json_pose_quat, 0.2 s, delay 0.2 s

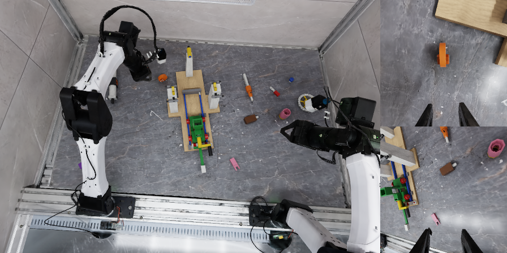R 253 -286 199, 38 36 -85, -7 -91 -41, 39. L 505 212 82, 16 -25 -95, -89 -46 -3, 31. Camera 23 20 829, 34 1 -94, 6 -100 1
{"right": {"position": [0.253, -0.286, 0.199], "rotation": [0.202, -0.959, 0.073, -0.184], "gripper": 0.039}, "left": {"position": [0.505, 0.212, 0.082], "rotation": [0.067, 0.843, -0.516, 0.136], "gripper": 0.031}}

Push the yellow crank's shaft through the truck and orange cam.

{"left": {"position": [0.516, 0.193, 0.075], "rotation": [0.079, 0.841, -0.514, 0.147], "gripper": 0.032}}
